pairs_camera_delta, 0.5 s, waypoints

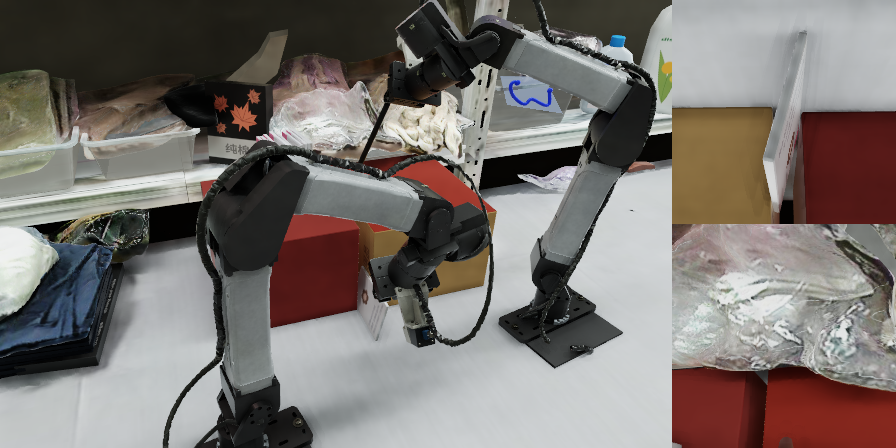R 103 -236 990, -43 7 90, 90 6 43, 12. L 92 112 898, -18 42 89, -95 16 -27, 46. Camera 687, 0 -86 -52

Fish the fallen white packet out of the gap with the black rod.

R: position x=+54 y=+11 z=+39 rotation rx=-14.0 ry=-13.2 rz=+18.5 grip=-12 | L: position x=-3 y=+2 z=+22 rotation rx=-9.8 ry=+0.1 rz=+0.1 grip=-1
